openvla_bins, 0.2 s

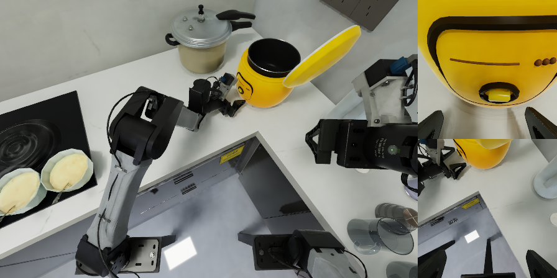R 234 0 315, 0 -11 99, 100 3 0, 92. L 106 -177 681, 82 -39 43, 55 74 -39, 92. Camera 562, 1 -46 -89

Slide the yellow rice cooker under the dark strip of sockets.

128 128 128 128 128 128 254 134 134 127 128 124 121 255
